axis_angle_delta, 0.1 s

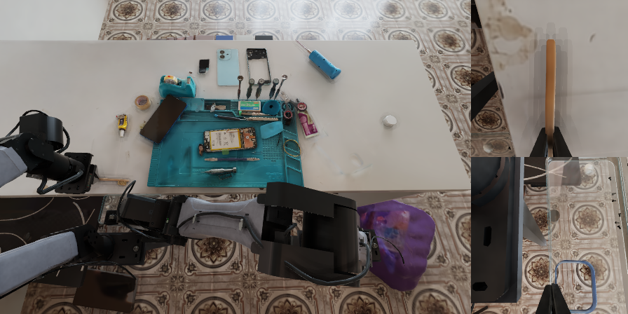R 66 202 -4, -1 56 -83, 100 -1 -2, 2. L 186 369 14, 5 4 -100, 100 -2 5, 6. Camera 34 -26 607, 34 -2 -94, -1 -100 1

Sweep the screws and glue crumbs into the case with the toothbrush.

right position: 0.3 0.0 0.1; rotation: 0.22 -0.80 -0.56 1.6; gripper: 0.0
left position: -3.3 -0.4 -0.7; rotation: -0.63 0.28 -0.72 2.2; gripper: 0.0
